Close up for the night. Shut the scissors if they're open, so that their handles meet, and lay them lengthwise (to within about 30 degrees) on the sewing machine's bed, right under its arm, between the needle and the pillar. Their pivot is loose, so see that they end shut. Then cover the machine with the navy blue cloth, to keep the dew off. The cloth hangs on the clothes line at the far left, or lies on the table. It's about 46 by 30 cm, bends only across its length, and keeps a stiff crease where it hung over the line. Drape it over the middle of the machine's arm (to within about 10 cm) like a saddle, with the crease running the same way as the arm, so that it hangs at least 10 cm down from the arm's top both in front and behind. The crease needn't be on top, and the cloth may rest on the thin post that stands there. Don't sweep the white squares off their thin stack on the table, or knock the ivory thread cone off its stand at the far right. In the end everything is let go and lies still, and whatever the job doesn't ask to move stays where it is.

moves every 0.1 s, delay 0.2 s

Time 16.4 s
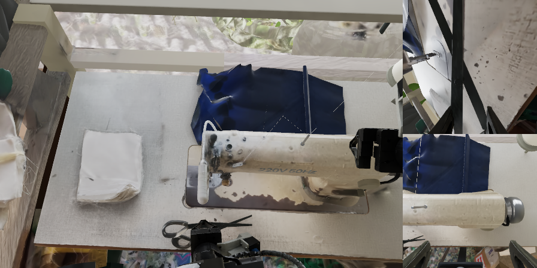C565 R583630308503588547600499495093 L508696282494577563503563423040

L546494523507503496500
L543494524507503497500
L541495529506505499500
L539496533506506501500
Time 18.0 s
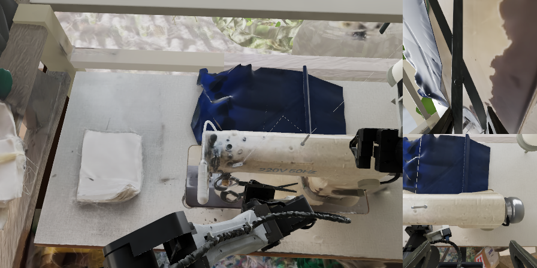C565 R583630308503588547600499495093 L535700308499576566487565425040

L511498517504502499500
L511498517504502499500
L511499516503502499500
L510499514503502498500
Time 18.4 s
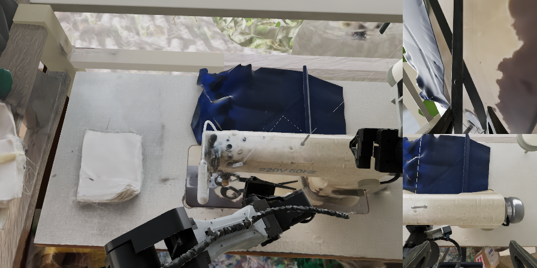C565 R583630308503588547600499495093 L535700310499575566484565426040

L509499512503501498500
L509498509503501498500
L509498507503501498500
L508499507502501498500
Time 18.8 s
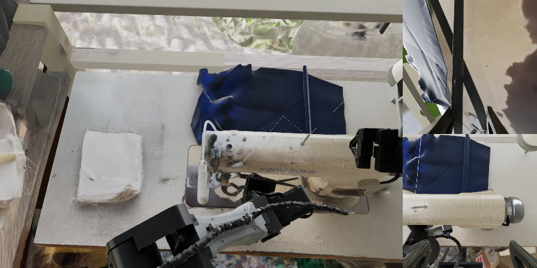C565 R583630308503588547600499495093 L536701312499575566483565426040

L508498507502501498500
L507498507502500498500
L506499505
L504499503
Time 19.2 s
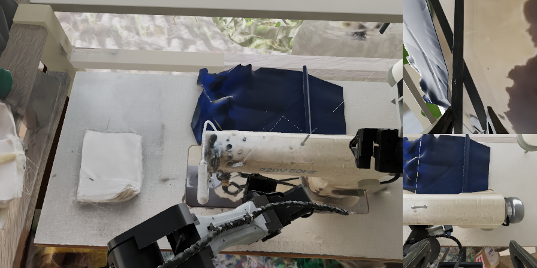C565 R583630308503588547600499495093 L537701313500574567483566427040

L501499501
hold
hold
hold
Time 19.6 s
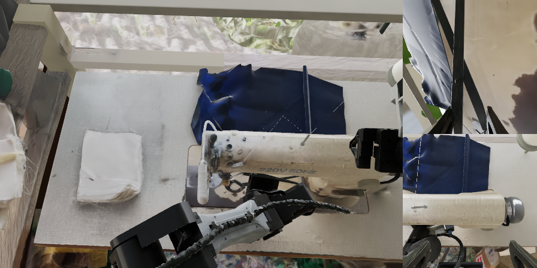C565 R583630308503588547600499495093 L538700314501574568483567427040

hold
L499500502
L499500504
L499500504
L500500504
L500501502500500500514
hold
L500501500500501500496
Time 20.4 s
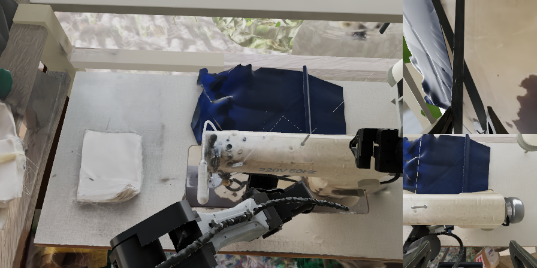C565 R583630308503588547600499495093 L538700315501573568485567428044

L499502499500501501492
L498502499499501502494
L497503499
L497503498
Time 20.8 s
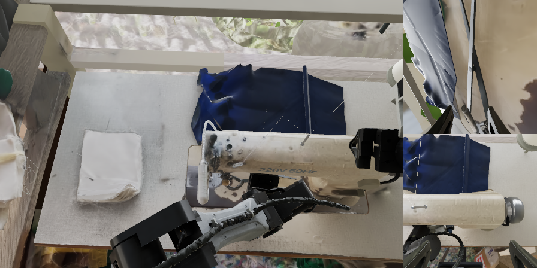C565 R583630308503588547600499495093 L539700316502573568485568428044

L497503498
L498503498
L498503498
L498502498
L499502498
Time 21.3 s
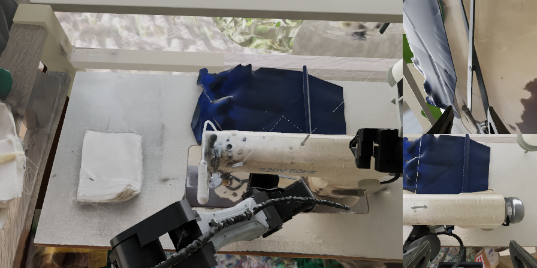C565 R583630308503588547600499495093 L538700316502573568484568428043

L499502499500500500506
L500501499500500500506
hold
hold
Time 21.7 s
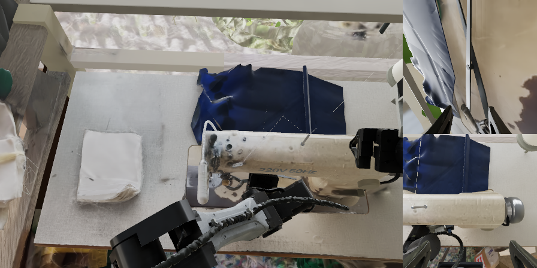C565 R583630308503588547600499495093 L538700316501573568484567428048

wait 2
L498496485499498498500
L497491471499497497500
L495490472499496497500
L492482467500495496500
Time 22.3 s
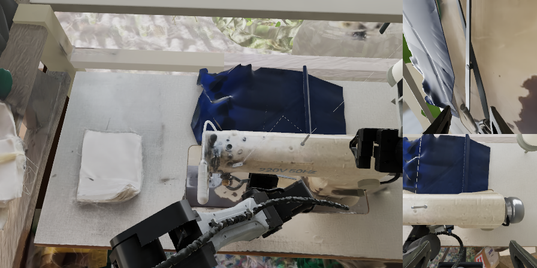C565 R583630308503588547600499495093 L537701313500574567484566427048

L488475468501493493500
L486475473501492494500
L479477473501492495500
L473480473501491496500
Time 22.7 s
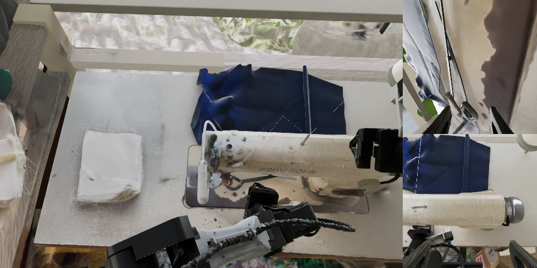C565 R583630308503588547600499495093 L536699302501575566487565425048

L469483474501491497500
L466483475502491497500
L463484477502491497500
L462486479503492498500
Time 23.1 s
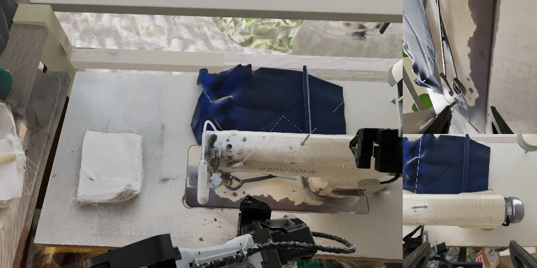C565 R583630308503588547600499495093 L529696293499576565493565424048

L460486482503493498500
L457487485503493498500
L460488489502494498500
R499504514498501499493 L462488492502495498500
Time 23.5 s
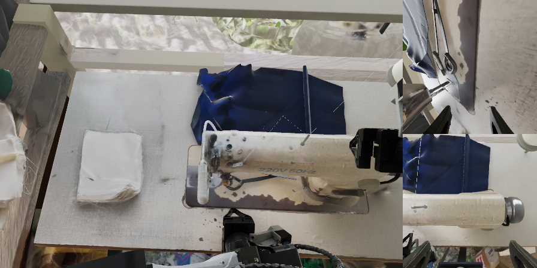C565 R583630308503588547600499495093 L518694286495576565497565424048

R498507529496501498493 L464490494503496499500
R499510542494502497500 L461491495503497499500
R500506533497503498500 L471492497503498500500
R502503532498504497493 L471492499502498499500
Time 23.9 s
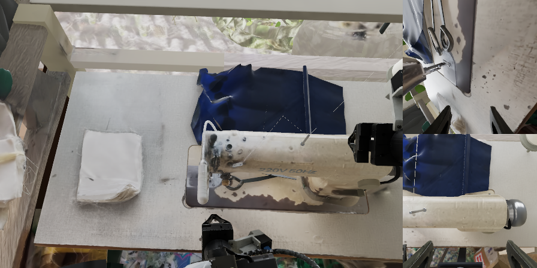C565 R581633314502591542600499497087 L507692283494576565500565424048

R501501532498505496493 L470492500502498499500
R499502542497504496500 L463493499
R499506529496504497500 L473493500
R501511526494504497494 L472494502
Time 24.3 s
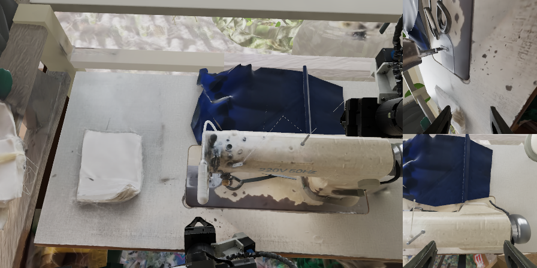C565 R581635326506592539600496495080 L498691281494576565502565424048

R500510526494504497494 L468495504501498501500
R499511536494504496500 L462494505
R499512525494503497500 L472494503
R499519520493504496494 L472496503
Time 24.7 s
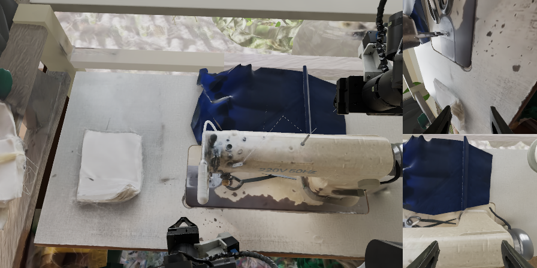C565 R581638338509593535600493494075 L489690282494575566505566425048

R499521518493504496494 L469498503499500504500
R498524526494504495500 L462498504499500503500
R498521520494503496500 L473497502499501503500
R499527516494503496500 L485500499498503503500
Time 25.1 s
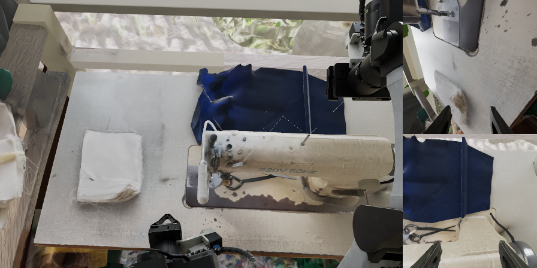C565 R580646347512595528599490492069 L479688284493574566508567426048

R499529514494503495500 L494502497498503504500
R498533518495503494500 L495503497498502503500
R498528516496502495500 L496503497
R498531516496502495493 L497502498
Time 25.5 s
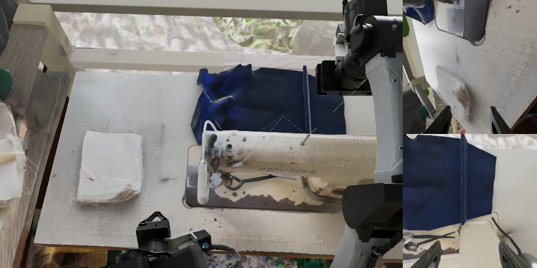C565 R579654351515596523599486492069 L477687284493574566505567426048

R499532516497502495493 L497502498
R499537517496502495500 L498501499
R499535513496502495500
R499533512496502495500
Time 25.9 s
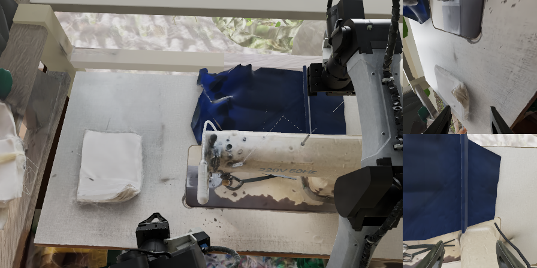C565 R578665357519597518598483492063 L476688283492575565503566425048

R499526510497502495500
R499522510498502496500
R499521508498502496500
R500517508498502496500
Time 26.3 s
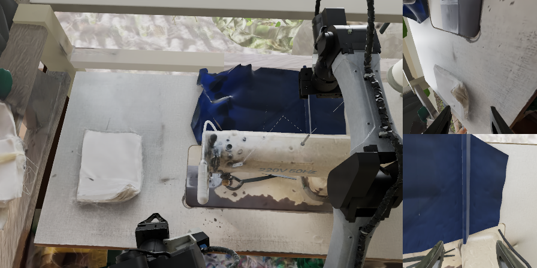C565 R577673359521597515598480492063 L476688283492575565503566425048

R500513506499501496500
R500513505498501497500
R500511505498501497500
R500512504498501497500
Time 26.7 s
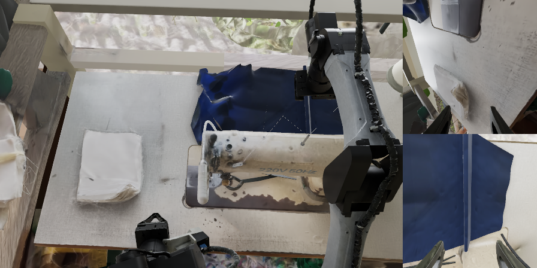C565 R577676361522596514597479492063 L476688283492575565503566425048

R499513504498501497500
R499509502498501497500
R499507501499501497500
R500505501
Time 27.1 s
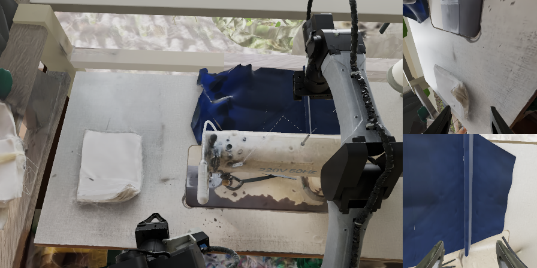C565 R577678362523596513597478492063 L476688283492575565503566425048

R500504501
R500504499
R500504499
R500504499
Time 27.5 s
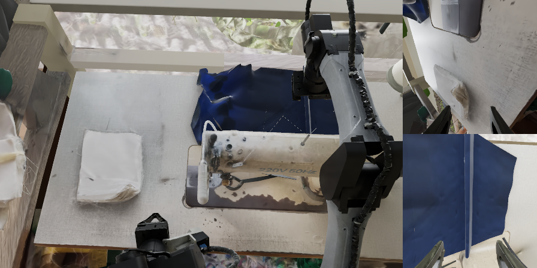C565 R577679362524596514597477491063 L476688283492575565503566425048

R500504499
R501504499
R501502499
hold
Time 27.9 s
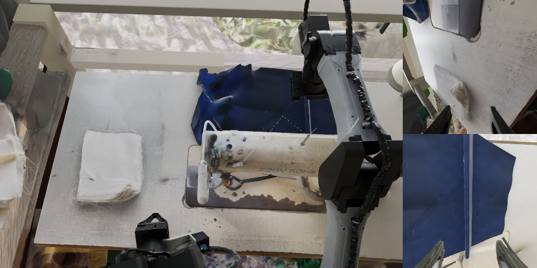C565 R577680362526596513597475491063 L476688283492575565503566425048

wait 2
R503514501499500501491
R505529503499501501491
R506528503499501501495
R507532507500501501493
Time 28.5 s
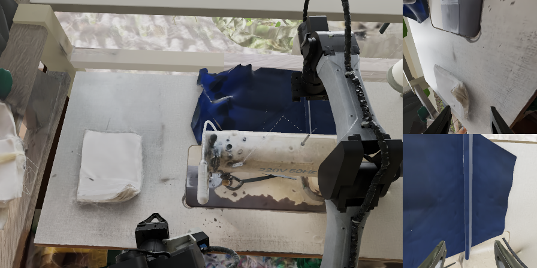C565 R577683362526596511596475491054 L476688283492575565503566425048

R509533511502501501493
R511536511502501501495
R513537509
R512531510
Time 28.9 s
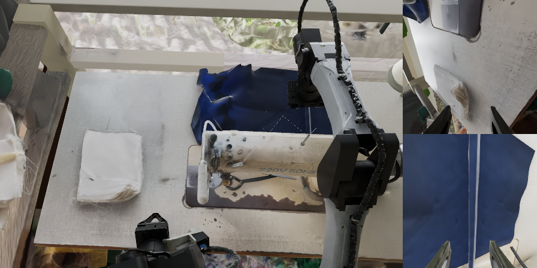C565 R578693363526596509596475491047 L476688283492575565503566425048

R511526509
R508516508503499501500
R506509505
R505504504502499501460
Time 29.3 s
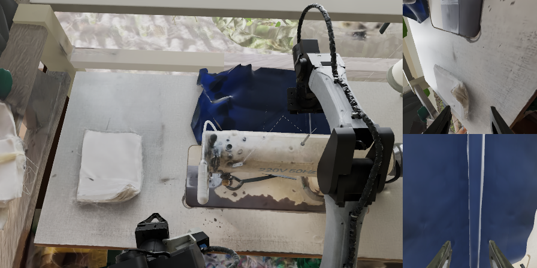C565 R580702364526596509596475490046 L476688283492575565503566425048

R505502503501499501460
R505503501500500501475
R503503500500500501484
R503503501500500501484
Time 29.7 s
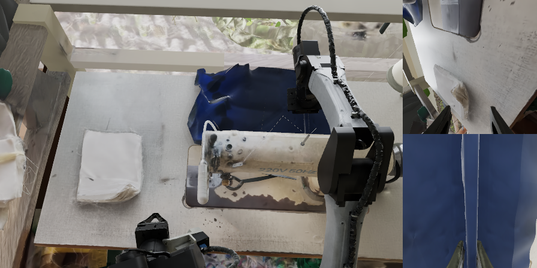C565 R580702365526596511596475490017 L476688283492575565503566425048

R503503500500500501484
R500490501502502503490
R497478502503503506490
R493467503504505508490
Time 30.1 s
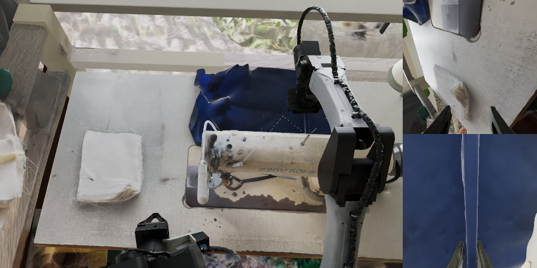C565 R580702365526596511596475491016 L476688283492575565503566425048

R490455503506506509490
R486448504507506509490
R484447501506506509490
R487454499505505507490
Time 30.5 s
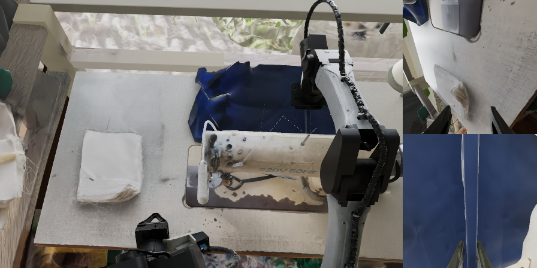C565 R580697366519597513598483487016 L476688284492575565503566425048

R491465498504504505490
R493477495502503503490
R495478496502502502490
R496477498503502501490
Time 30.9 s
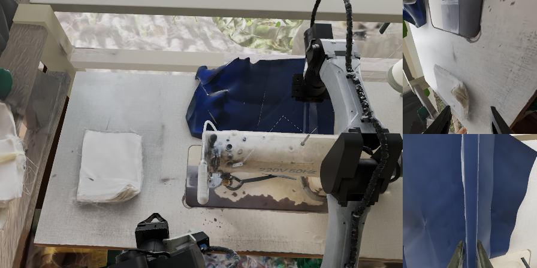C565 R578691367515598514598487483016 L476688284492575565503566425048

R496477500504501501490
R497479501504501500490
R497482502504500500490
R498487502503500500490
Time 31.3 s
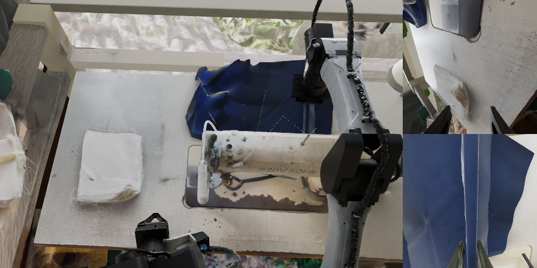C565 R577687366514598514598489482016 L476688284492575565503566425048

R498494501
hold
R499503500
R500503500
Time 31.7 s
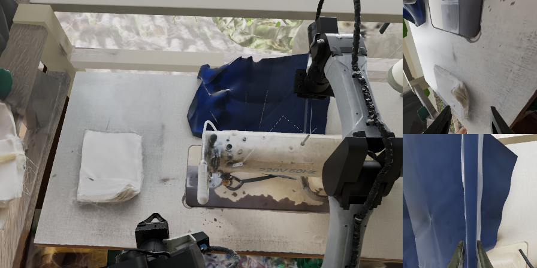C565 R577684366514598516598489481016 L476688284492575565503566425048

R500503500
R500503500
R500503500
R500503500
R500503500
R500503500
R500503500
R495491499503506505490
R490479498506511510490
R486468496509516514490
R484458496511519517490
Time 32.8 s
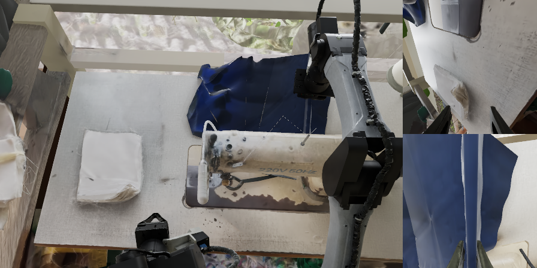C565 R576684366512598516597492477016 L476688284492575565503566425048

R484454497512520518490
R484456498512521518490
R485460496511521518490
R486462496511521518490
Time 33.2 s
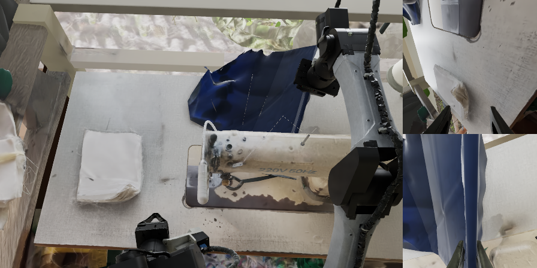C565 R571671365501596526591510461016 L476688284492575565503566425048

R488459498512522518490
R489456499512522518490
R491454500513523517490
R491454499513523517490
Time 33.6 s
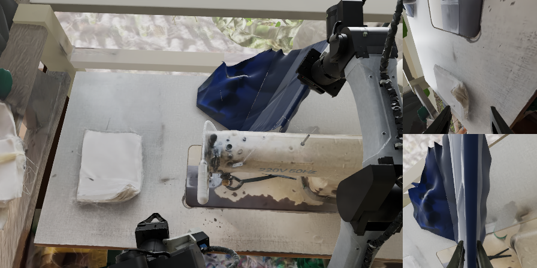C565 R567660362492593536579528445016 L476688284492575565503566425048

R492455498513523516490
R493454499514522516490
R495453499515522515490
R494453499516522515490
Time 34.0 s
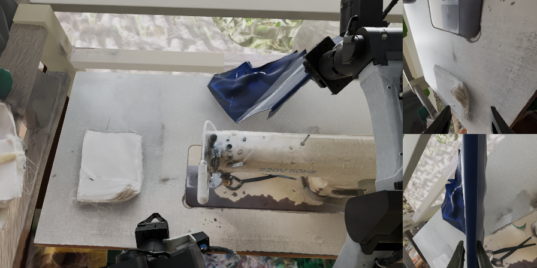C565 R566646360489587549559545433016 L476688284492575565503566425048

R494453498517521514490
R493452497518521513490
R496451495520521512490
R498450493522521510490
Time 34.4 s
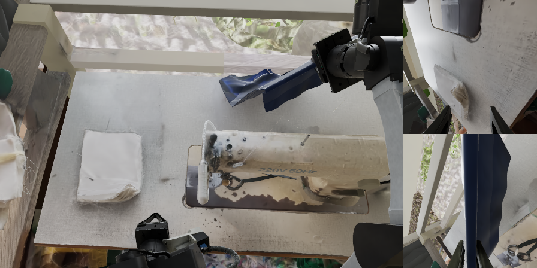C565 R563634357488578562537561430016 L476688284492575565503566425048

R501450488524521509490
R502449485525520508490
R503449476526519507490
R504450469527518506490
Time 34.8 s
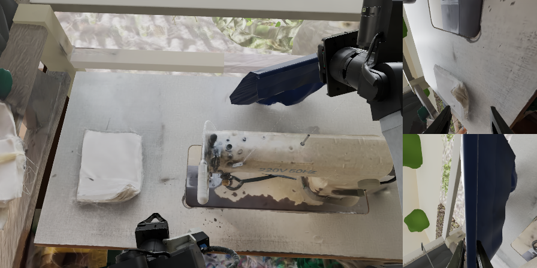C565 R561622350494565576519575437016 L476688284492575565503566425048

R504459465524515504490
R505465465521512503490
R506473472517510502490
R506481472513508501490
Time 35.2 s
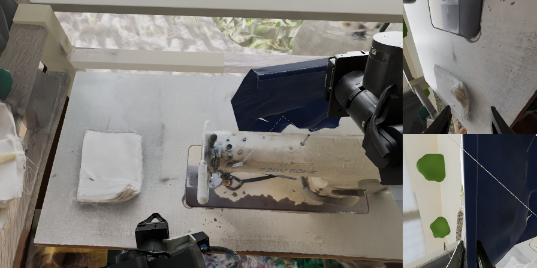C565 R561612336501548588508587452016 L476688284492575565503566425048

R504487470510506501490
R504490471508505500490
R503490468508504500490
R503493466507504500490
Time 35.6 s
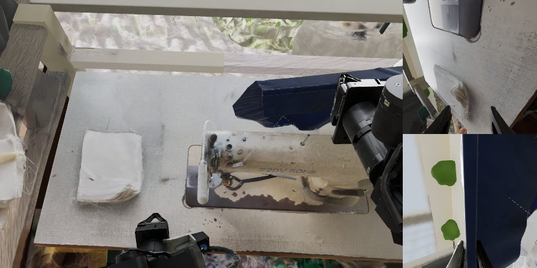C565 R561608324504540592504591460016 L476688284492575565503566425048

R503497469505504500490
R504501468503504499490
R504505467501504499490
R503511468499504498490
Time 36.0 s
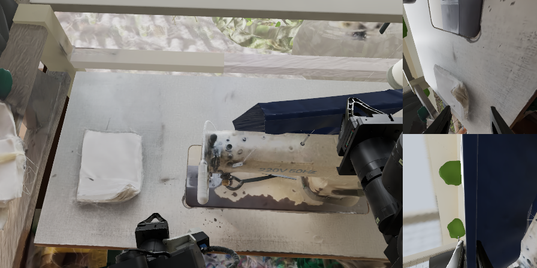C565 R561606312503534594503594466016 L476688284492575565503566425048

R504514470498504498490
R506516475497505498490
R506517477496505498490
R506521480495505498490
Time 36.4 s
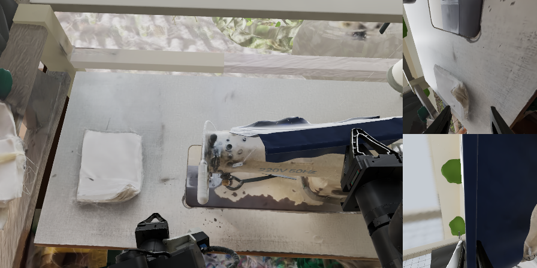C565 R560608298501533594503594467016 L476688284492575565503566425048

R506522481496505497490
R508525485496506497490
R508526489496506497490
R509527493496507497490
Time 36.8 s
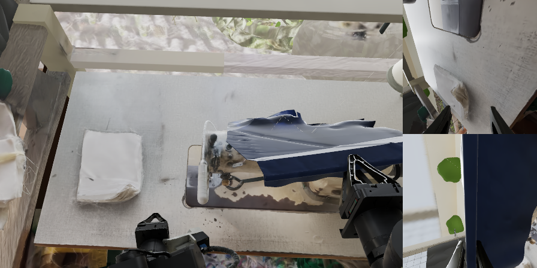C565 R559615292500537593504593463016 L476688284492575565503566425048

R507527495496506497490
R506530497496506497490
R506533498496505498490
R506538500496505498490
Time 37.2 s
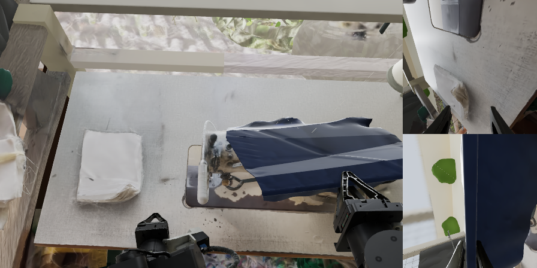C565 R560623290502542591504591458016 L476688284492575565503566425048

R505541502497505498490
R502528504499504499490
R501524507500504500490
R501520508501505500490
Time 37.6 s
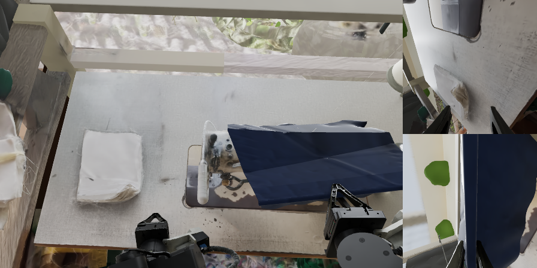C565 R561638289505547588506588452016 L476688284492575565503566425048

R502523509500504500490
R501515507500503500490
R501510507501503501490
R499509507
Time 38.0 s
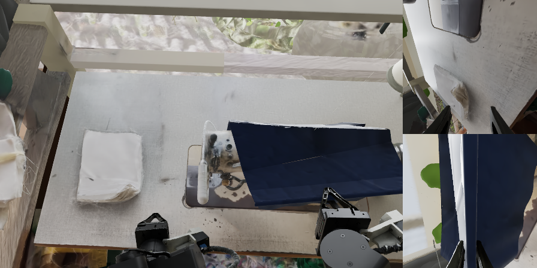C565 R561645290509549587504587451016 L476688284492575565503566425048

R499511507
R499510507501502499490
R499507507
R500507507
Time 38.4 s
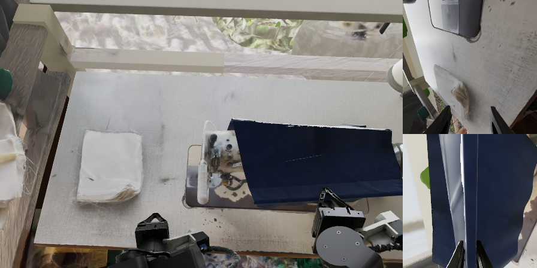C565 R561649291509549587503587450016 L476688284492575565503566425048

R501507506500502499490
R501507506
R500505505
R500504505
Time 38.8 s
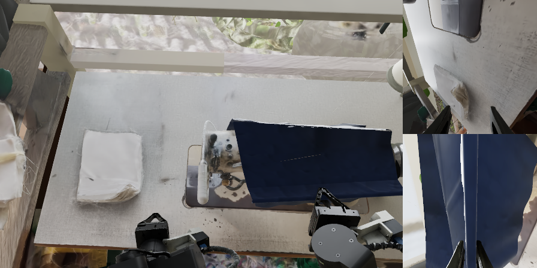C565 R561651291510550586502587450016 L476688284492575565503566425048

R500501504
R500499504
R501499504
R501499504
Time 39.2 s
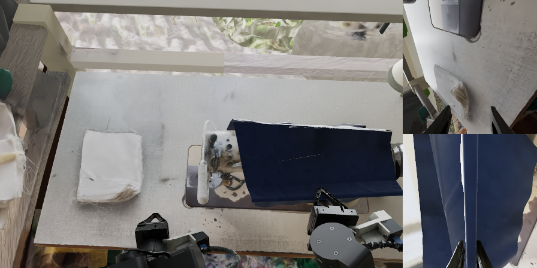C565 R561652292510550586502586450016 L476688284492575565503566425048

R500500503
R500501502
hold
hold
